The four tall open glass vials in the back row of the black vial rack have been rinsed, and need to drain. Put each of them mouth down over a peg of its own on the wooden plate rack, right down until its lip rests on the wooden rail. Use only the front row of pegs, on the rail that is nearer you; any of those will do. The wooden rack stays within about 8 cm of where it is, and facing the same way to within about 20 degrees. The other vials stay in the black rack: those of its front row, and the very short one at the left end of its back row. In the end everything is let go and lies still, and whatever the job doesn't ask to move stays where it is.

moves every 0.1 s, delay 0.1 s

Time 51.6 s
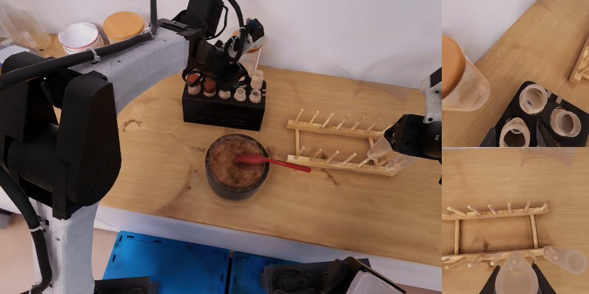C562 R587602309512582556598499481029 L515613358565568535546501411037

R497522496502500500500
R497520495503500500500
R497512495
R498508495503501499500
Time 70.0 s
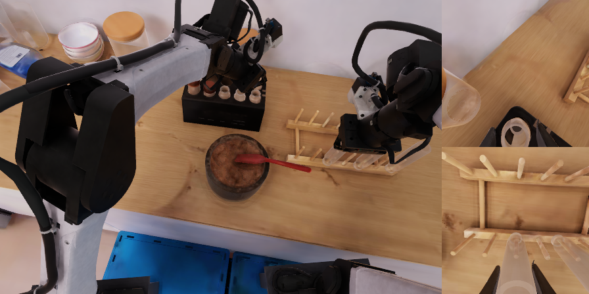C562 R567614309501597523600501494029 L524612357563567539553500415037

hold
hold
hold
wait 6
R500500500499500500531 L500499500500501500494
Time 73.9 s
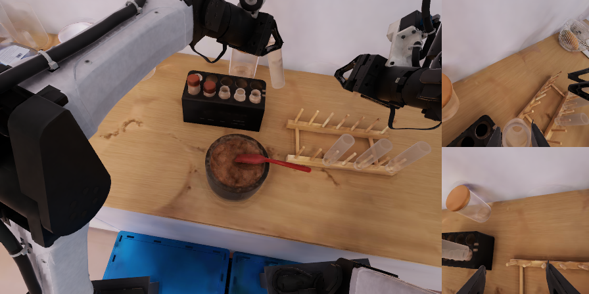C562 R566590339483561578593537492059 L527582351577553534559458431027

R493476507516499515500 L499462491481494480500
R492475505516497515500 L498464490480494481500
R492475502516496515500 L497464490480495482500
R492475500516495514500 L497463490480495482500
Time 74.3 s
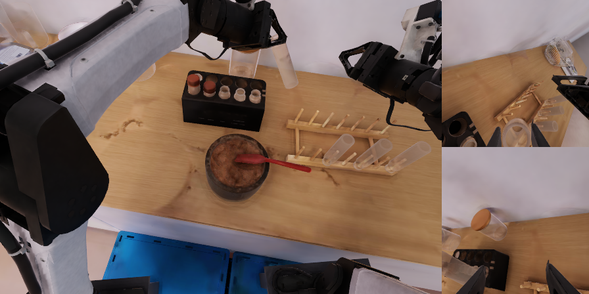C562 R565582343476540588588547503059 L528580350583548529556435448027

R490475495515493514500 L497462490480496482500
R489474493515492513500 L497461490480496482500
R488474489514490512500 L496462490479496483500
R487475486514489511500 L496463490479497484500
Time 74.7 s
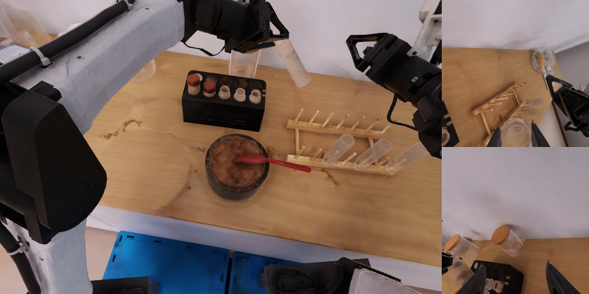C562 R563573343467519592583552519059 L528577348588543522548418469027

R486477481513488510500 L496462489478497484500
R485478478512487509500 L495462489479497485500
R483481474512485507500 L495461489478498485500
R482482471511484506500 L494462489478498486500
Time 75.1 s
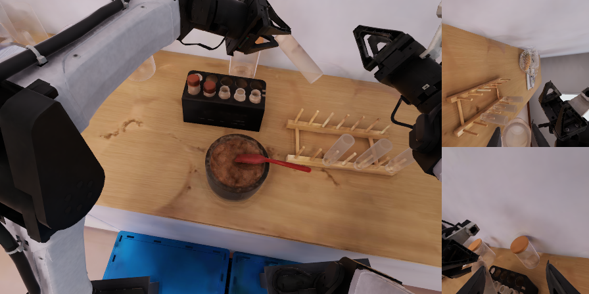C562 R560564338456498590577550539059 L528574346591538516539408494027

R480488466509483504500 L494461489478499486500
R479490464508483502500 L494461489478499486500
R477495463506483500500 L494461489479500487500
R476499465505483499500 L493463489479500489500
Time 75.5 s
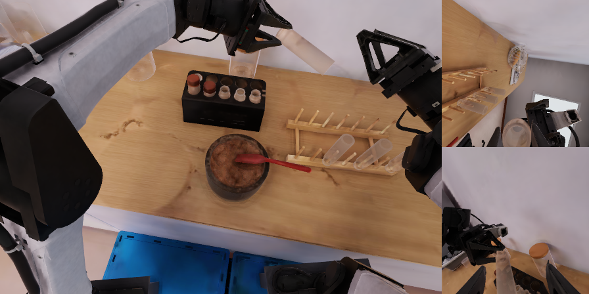C562 R554559327442485580570540559059 L528571344594531509529406519027

R473503479502487499500 L493466490485501491500
R472506494498490500500 L493468492490501492500
R480504501498495501500 L494473493495501494500
R483500505 L494474495499500495500
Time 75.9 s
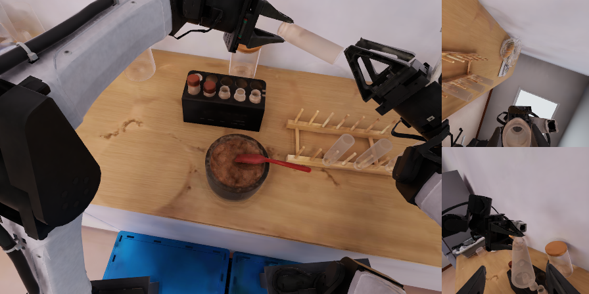C562 R546560322432484572563538568059 L528569342596528505524409535027

R487499509 L494475496502500496500
R487498512 L494477496503500497500
R490496512502502500500 L494477496503500497500
R492495512502502500500 L494477496503500497500
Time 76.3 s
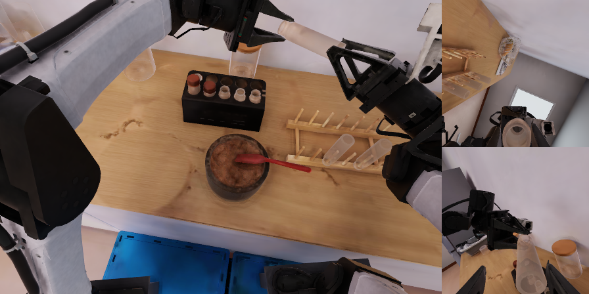C562 R541561324432485571562539568059 L527568342596527504523410536027

R494495511 L495478496504500497500
R495494511 L496480496504501498500
R496492512503502500500 L498485497503501498500
R495492512503502500500 L499493499
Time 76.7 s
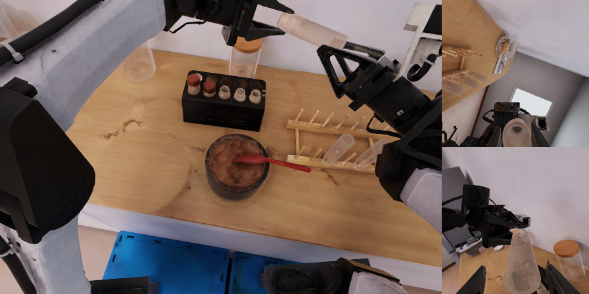C562 R539562326431485571562539568059 L526562341597524505521408534027

R497492511
R499491508503502500500
R500490507 L500502501
R500491506 L500502501
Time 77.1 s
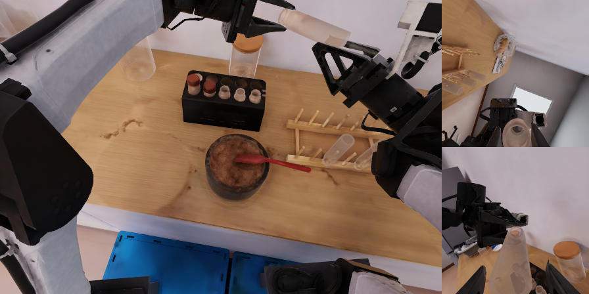C562 R538563327432485572563539568059 L526562341597524504521408534027

R499491506 L500502501
R499491505 L500502501
R500493504 L500502501
R501496502 L500502501
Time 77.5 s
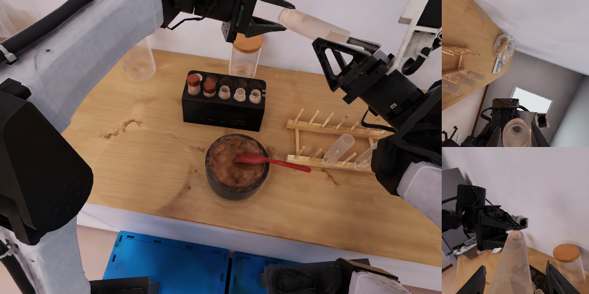C562 R538561328432483572563538568059 L526562341597524505521408534027

R500499502
hold
hold
hold
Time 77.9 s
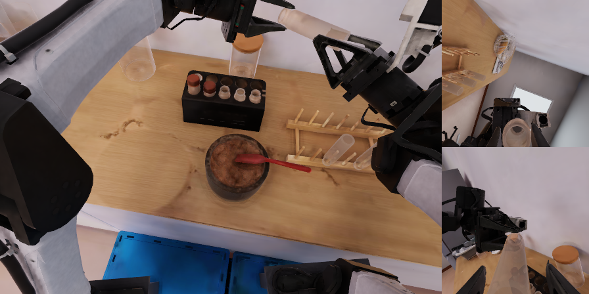C562 R538561329433483572563538568059 L526562341597524505521408534027

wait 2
R500496498502499499494
R499494497504499498494
R499495497503499499488
R499499498501499499488
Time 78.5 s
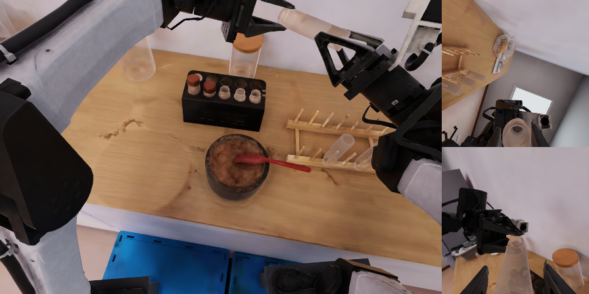C562 R538559329433481572564535569049 L526562341597524505521408534027

R499500498500499500488
R499501498499499500488
R499501499499499500488
R499501499499499500488
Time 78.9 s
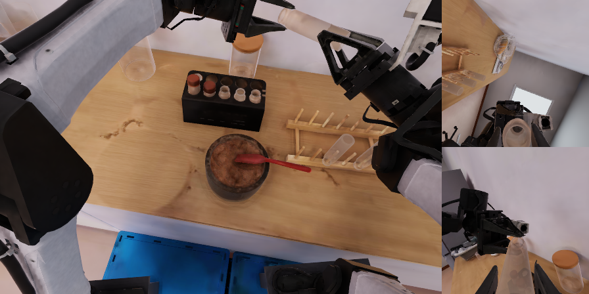C562 R538559329433481572564534569030 L526562341597524505521408533027

R499501498499499500488
R499501498499499500494
R499501499499499500494
R499501499500499500494 L501501500500500500528
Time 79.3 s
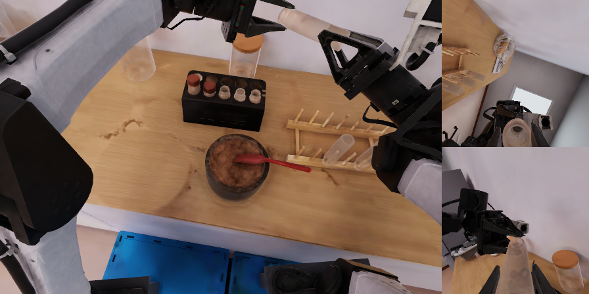C562 R538559329433481571564534569030 L526562341597524505521408533027

R500501498500499500504 L501501500500500500528
R500501499 L501501500500500500517
hold
hold
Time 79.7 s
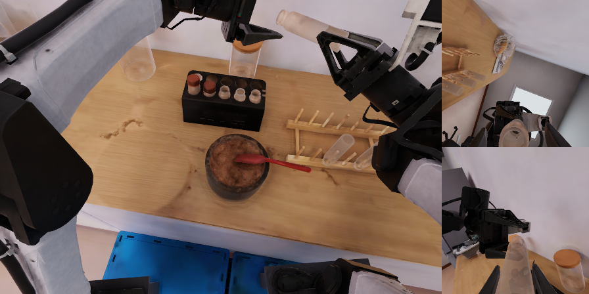C562 R537559328431482570563534570030 L526562341597524505521408533054

hold
R503500499 L493500500
R505500497 L486498499
R508500494 L472497499501500501500
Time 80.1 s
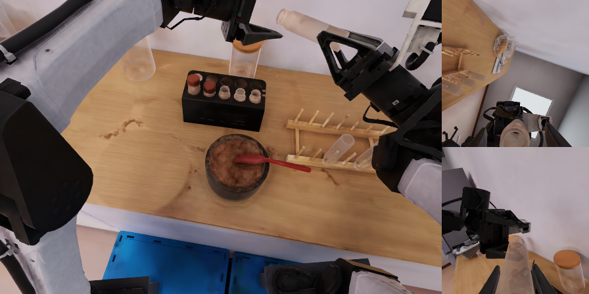C562 R537559328431481570563534570030 L525562341597524505521408533054

R510501491 L462494498503500501500
R509502498496504501500 L470497501512500503500
R506505506492506502500 L483499501520502504500
R505508515488511501500 L496503500523503505500
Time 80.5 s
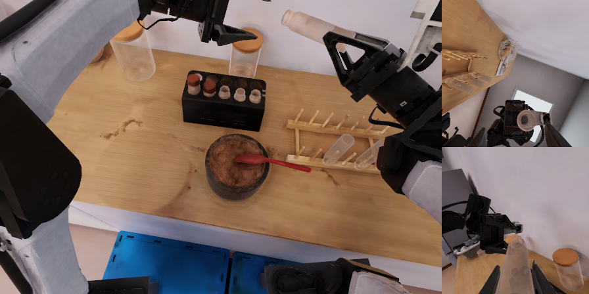C562 R540560328433485572563540567030 L515565344596527507523408531054

R507506522488516499500 L501507501522503507500
R505502521490517494500 L502507501516501506500
R505501518492518490500 L502505500511500505500
R506505512491517487500 L503503499506500503500
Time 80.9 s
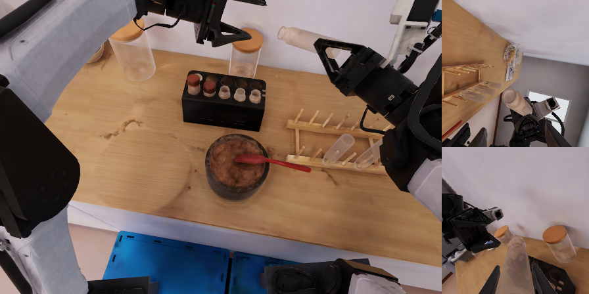C562 R540568333443505582570555546030 L514567346595530510528405514054

R506508508491516484500 L503502497504500502500
R507509501491514482500 L504502496
R507509497490512480500 L504502496
R508509491490510479500 L503503495
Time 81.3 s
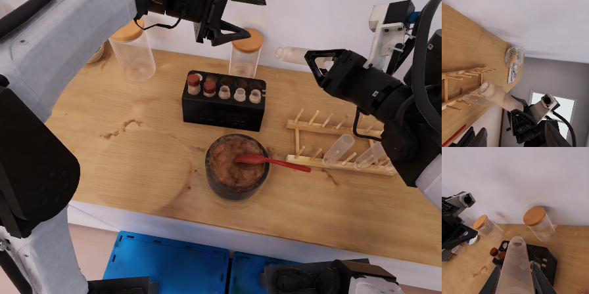C562 R540577333455531584581553524030 L514567346595530511529405511054

R509508488491508478500 L502502495
R510508483491506477500 L501500496
R510507479490504477500 L500496497
R510506476490502477500 L500494498
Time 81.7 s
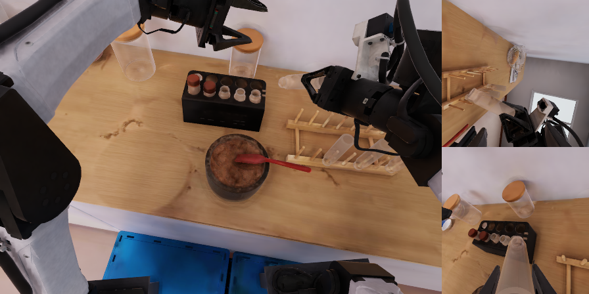C562 R541586325468555577591540510030 L515569345594531511530405511054

R511504474490501477500 L500495498
R513503471490499476500 L500498499
R513501471491498477500
R511496482496498482500
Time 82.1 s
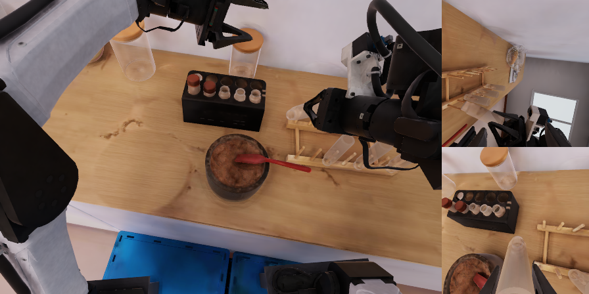C562 R544591314481574564598521505030 L515567345594531511530405510054

R511496486497498485500
R510498485496497486500
R508500484494497487500
R506496490498497490500
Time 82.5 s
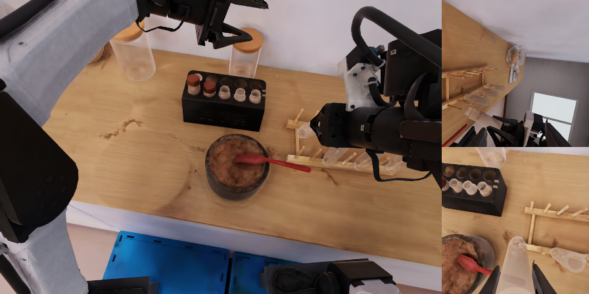C562 R546593308490582556599509506030 L515567345594531511530405510054

R505498497498498493500
R503501499497498494500
R502503500496498495500
R501505501496498496500
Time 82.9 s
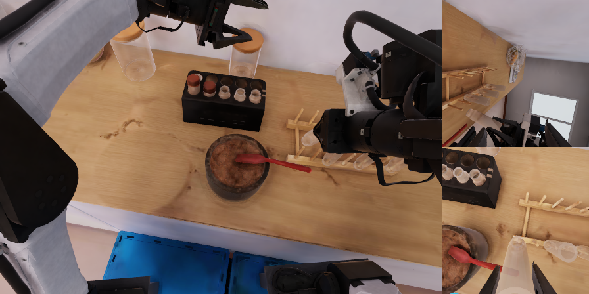C562 R547594306493584553600504506030 L515567345594531511530405510054

R501506501496498496500
R501503501497498497500
R500503501497498497500
R500503502498498498500
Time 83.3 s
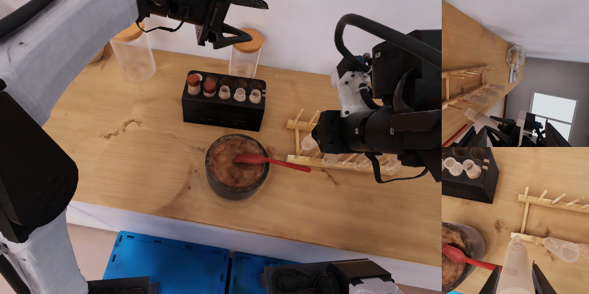C562 R548597306494587549600503506030 L515567345594531511530405510054

R500501502499498498500
R500499502499498498500
R500498501
R500498502
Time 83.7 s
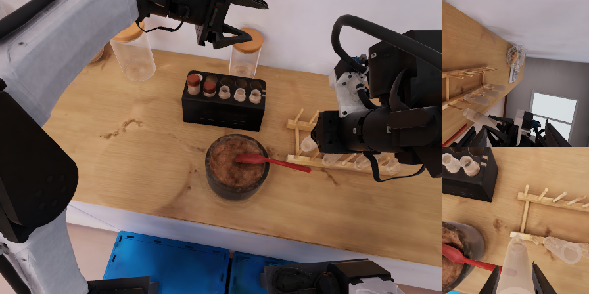C562 R548598307495588548600502507030 L515567345594531511530405510054

R500497501
R500497501
R500498501
hold
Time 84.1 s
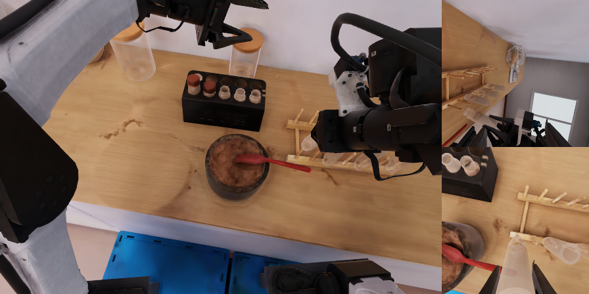C562 R548597307495587548600501508030 L515567345594531511530405510054

hold
hold
hold
R499501500
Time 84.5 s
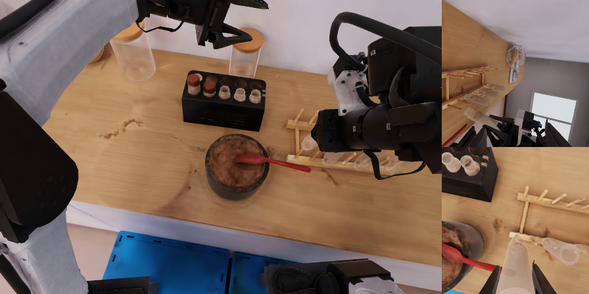C562 R548597307495588548600501508030 L515567345594531511530405510054

R499502501
R499504502498500500500
R499507502
R499509503497500500500
R499510503496500500500
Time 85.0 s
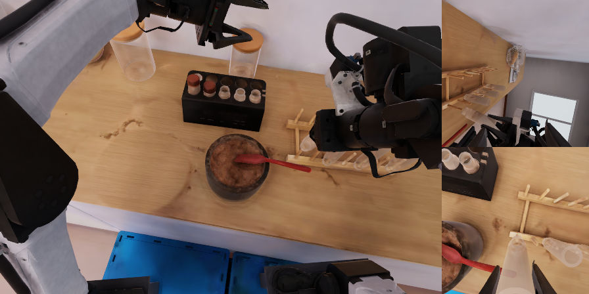C562 R547599307495589546600501509030 L515567345594531511530405510054

R500515505495500500500
R500517506494500500500
R499519507493500500500
R499520507493501500500
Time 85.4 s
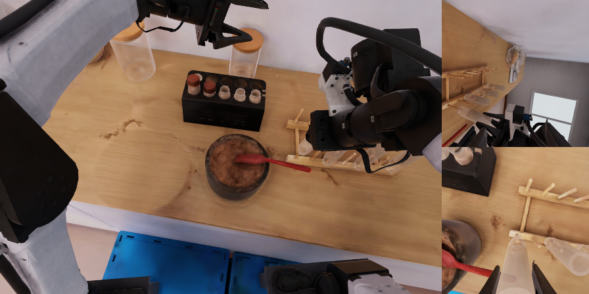C562 R547604308496592538600501509030 L515567345594531511530405510054

R499516506495501500500
R500512506497501500500
R500510505498500500500
R500510505498500500500
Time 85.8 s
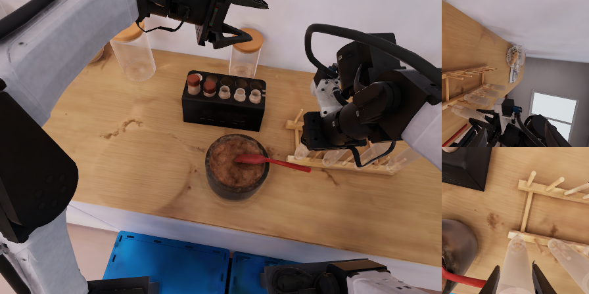C562 R547609310497595532600500509030 L515567345594531511530405510054

R500509504498501501500
R500509503498501501500
R500508503498501501500
R500509504
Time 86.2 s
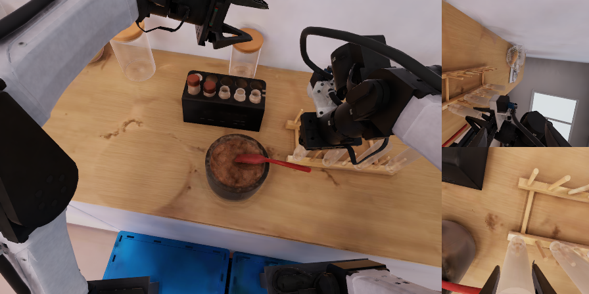C562 R547612311497595530600500509030 L515567345594531511530405510054

R500507503
R500504502
R500504500
R500503500
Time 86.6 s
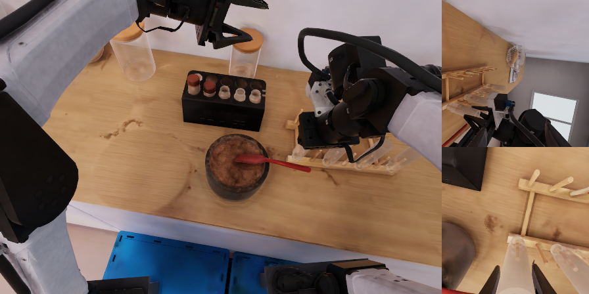C562 R547613312497595530600500509030 L515567345594531511530405510054

R500503500
R500503500
R500504499
R500504498
R501504498
R501504498
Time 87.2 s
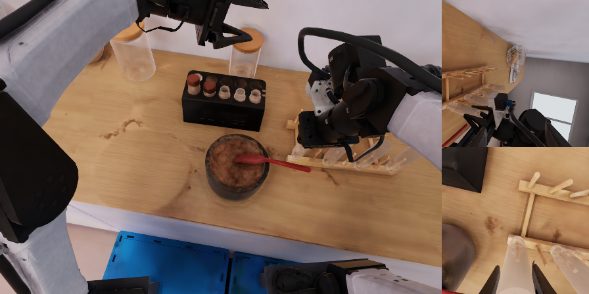C562 R547613312497595530600500509030 L515567345594531511530405510054

R500504497
R500503497
R500502498
hold
hold
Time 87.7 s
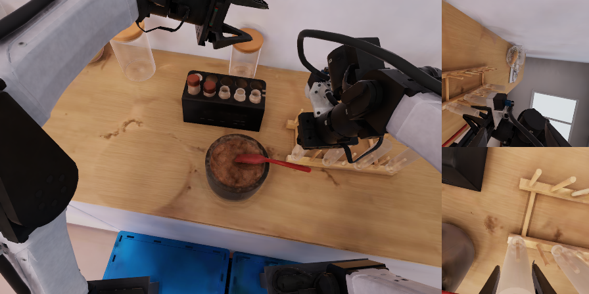C562 R547613312496595530600501509030 L515567345594531511530405510054

R500501499499500500530
R500501499499500500531
R500500499499500499517
hold
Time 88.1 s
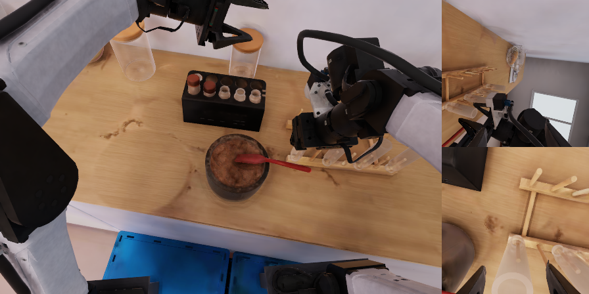C562 R547613312496596529600501509059 L515567345594531511530405510054

hold
hold
hold
hold
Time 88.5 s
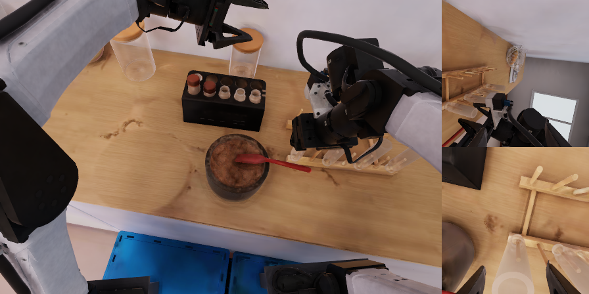C562 R547614311496596529600501509059 L515567345594531511530405510054

R501491502
R501483502
R500463505
R500447508504500500500
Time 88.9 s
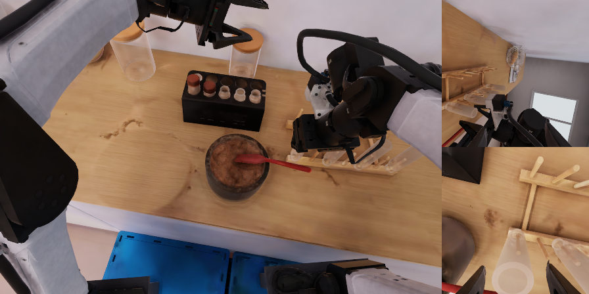C562 R547611309497597524600501509059 L515567345594531511530405510054

R500449510505500500500
R500460510506500500500
R500478507504500500500
R500488505
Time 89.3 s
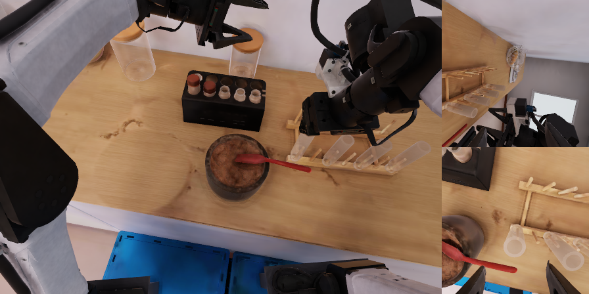C562 R547598311497596527600501509059 L515567345594531511530405510054

R500493504
R500494504
R500493504
R500493504
